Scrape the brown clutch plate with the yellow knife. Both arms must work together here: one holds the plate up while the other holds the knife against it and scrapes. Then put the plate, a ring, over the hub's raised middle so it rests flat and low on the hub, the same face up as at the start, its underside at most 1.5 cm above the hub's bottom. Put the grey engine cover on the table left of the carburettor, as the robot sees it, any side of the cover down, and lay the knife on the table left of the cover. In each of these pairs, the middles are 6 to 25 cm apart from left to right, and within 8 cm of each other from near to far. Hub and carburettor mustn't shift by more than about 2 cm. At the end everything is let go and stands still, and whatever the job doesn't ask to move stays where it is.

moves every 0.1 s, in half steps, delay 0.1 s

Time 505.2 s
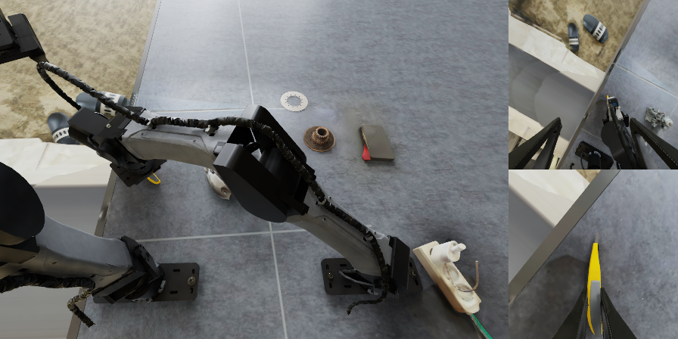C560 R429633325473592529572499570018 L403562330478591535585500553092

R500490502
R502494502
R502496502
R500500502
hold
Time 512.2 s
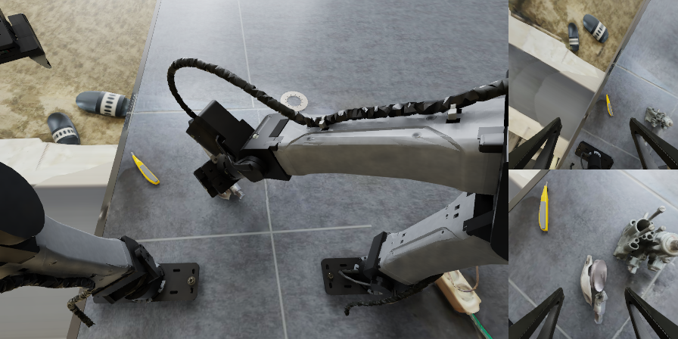C560 R479617317463585537572502569082 L403562330478591535585500553093

R510572493498504492500
R510564495498504494500
R512558495500504494500
R514554493498504492500
R514552493498504492500
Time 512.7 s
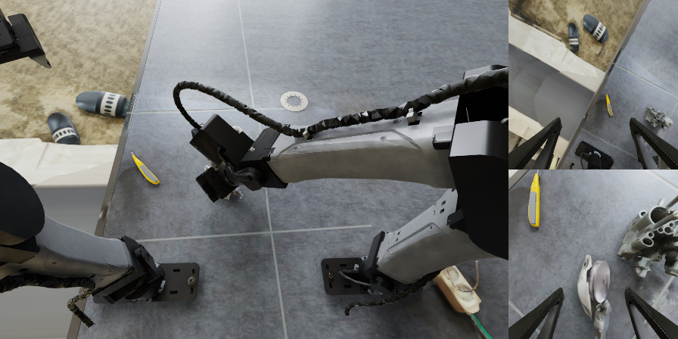C560 R479624317463585537573502569082 L403562330478591535585500553093

R514552493498504492500
R516552493498502492500
R514552493497502490500
R512550495497502490500
R514544493497502490500
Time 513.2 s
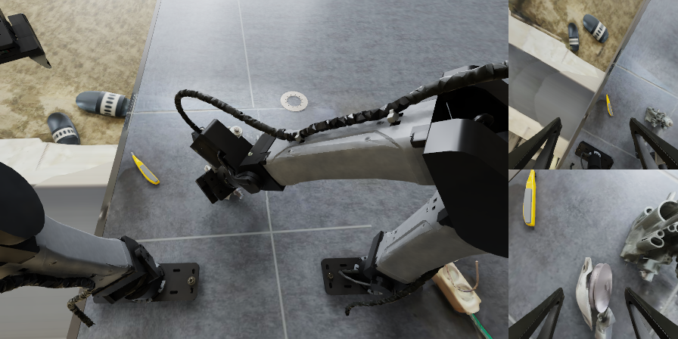C560 R478627318463585537573502569082 L403562330478591535585500553093

R516538493497502490500
R516534493498502492500
R516532493497502490500
R517534491497502490500
R517534491497502490500
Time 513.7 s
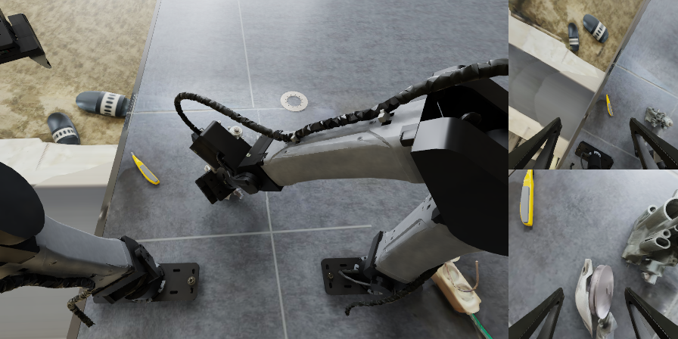C560 R477628318463585537573502568082 L403562330478591535585500553093

R516530491498502492500
R514522493498502494500
R506512496
R500504498
hold
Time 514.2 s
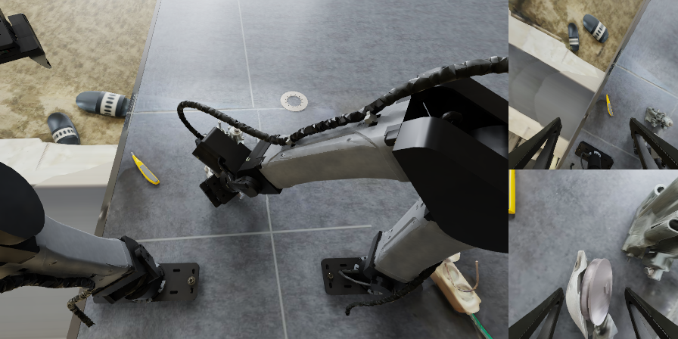C560 R480632318466587536574500568082 L403562330478591535585500553093

hold
hold
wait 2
R502500498500500498460
R500500498500500500460
R502500498500500500473
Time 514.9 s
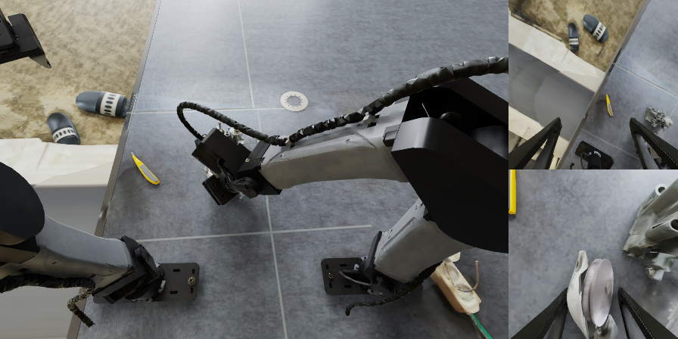C560 R479632317466587537574500568059 L403562330478591535585500553093

R502500500500500500482
R502500500500500500482
R502500500500500500482
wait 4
R500484500
R500468498500502498490
R468446500500512498490
R436426500500522500490
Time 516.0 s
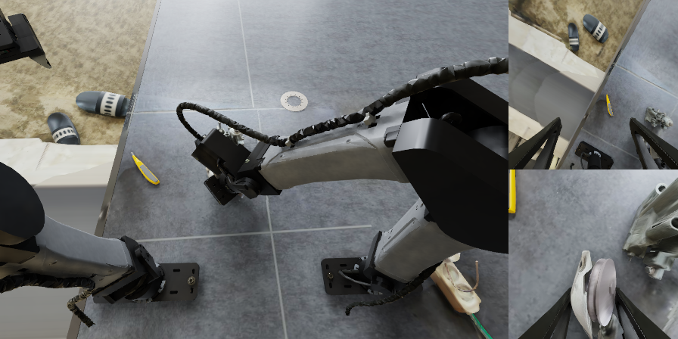C560 R480631317468587536574500567055 L403562330478591535585500553093

R405424518502530504490
R396436536504536508490
R413456547504540506490
R433476560504542502490
R440482570504540502490
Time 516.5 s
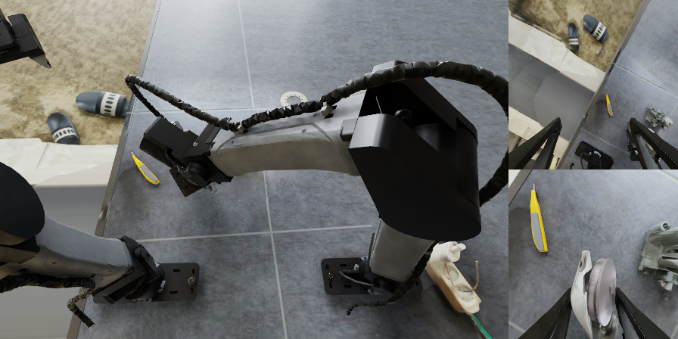C560 R462625320476589540585500553055 L403562330478591535585500553093

R444480573506538504490
R455486583506536506490
R465494590508534506490
R481490577508528504490
R490496563508522504490
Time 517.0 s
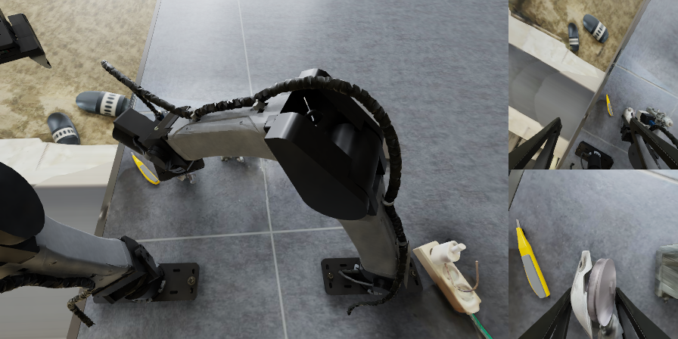C560 R454629330483589542593499538055 L403562330478591535585500553093

R493496549508518504490
R488494539508512506490
R486498531508508506490
R492502527506506506490
R493504524506506504490
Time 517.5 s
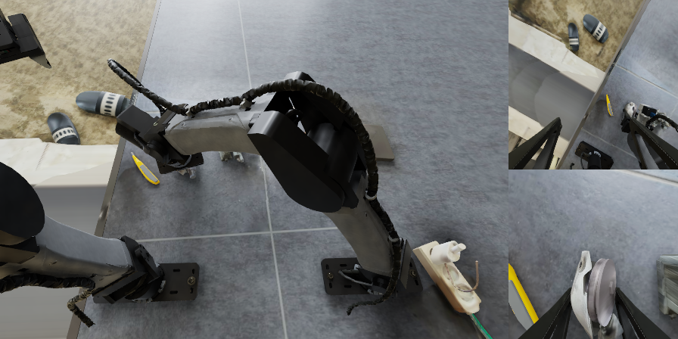C560 R453631335486588545595499531055 L403562330478591535585500553093

R495504520504504502490
R497502518
R499502518
R499502518
R499502516502504500522
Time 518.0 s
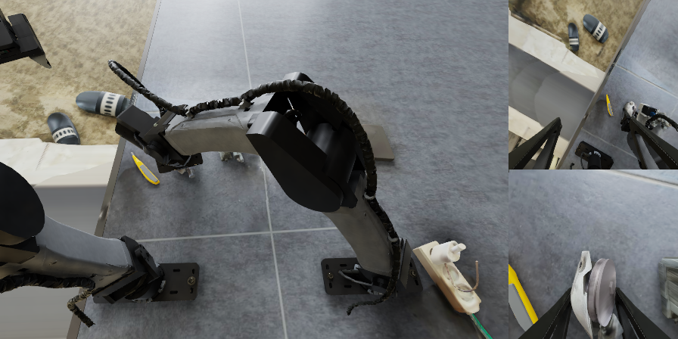C560 R453631335485588546595500531055 L403562330478591535585500553093

R499502516502504500521
R501502514502504500517
R498494506
R498494502
R496494498
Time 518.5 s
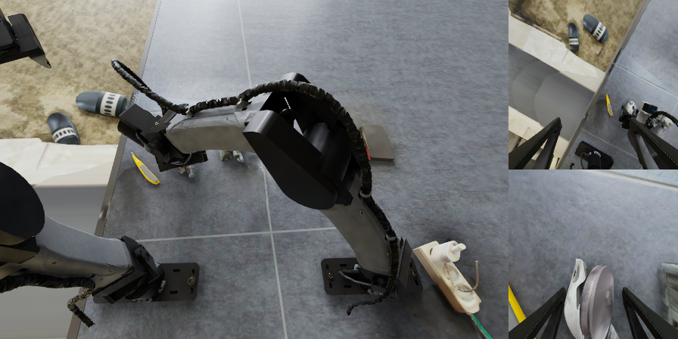C560 R453633338487587547596499529075 L403562330478591535585500553093

R498478498
R498464496
R500432496
R502404496
R504384494
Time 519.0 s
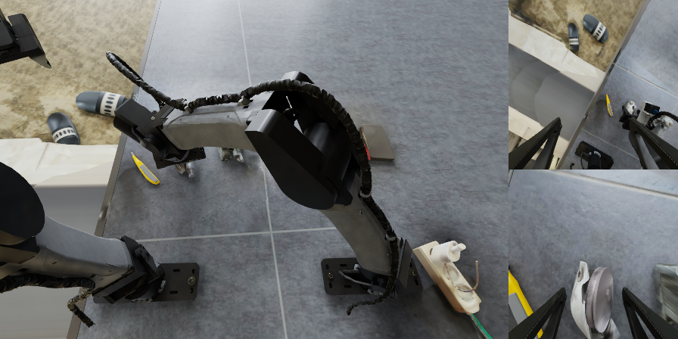C560 R452628338487587547596499528075 L403562330478591535585500553093

R508376492
R511384489
R513394487
R515416487
R515434487
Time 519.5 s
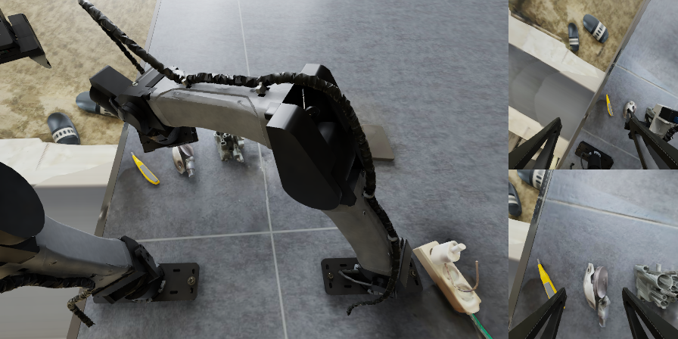C560 R450613339487587547596499528075 L403562330478591535585500553093

R515450487
R511456489
R508458492
R506458492502498506500
R504458494502498506500
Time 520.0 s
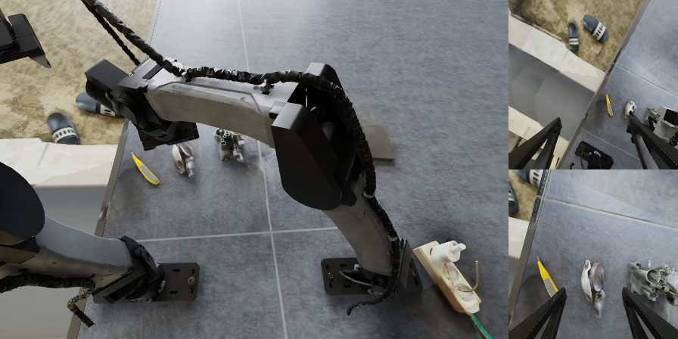C560 R452611338489588546596497528075 L403562330478591535585500553093

R502460494502498506500
R502474496
R502494496
R500506498
R500510498
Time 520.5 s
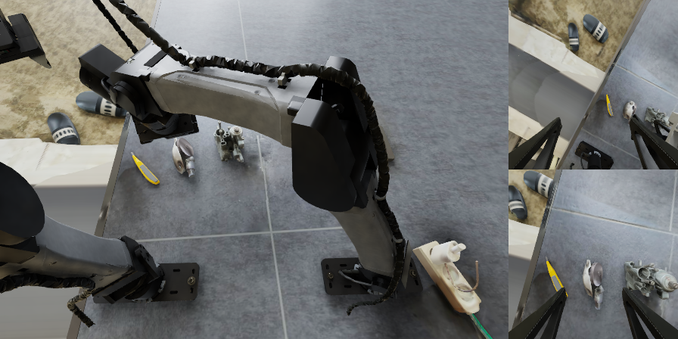C560 R453605338486587548596500528075 L403562330478591535585500553093

R500508498
R498508498
R498508498
R498508500
R500508500
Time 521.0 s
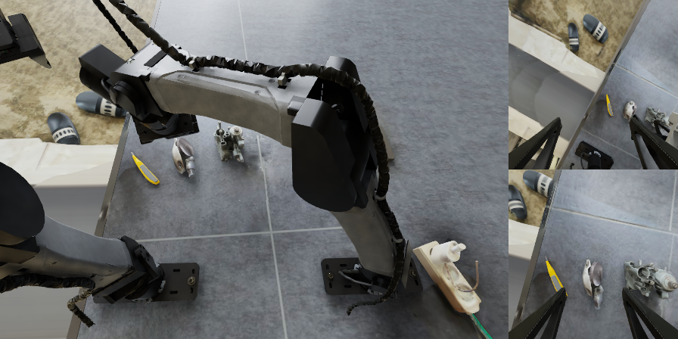C560 R453605338486587548596500528075 L403562330478591535585500553093

R498508500
R498508498
R498508498
R500508500
R500506500
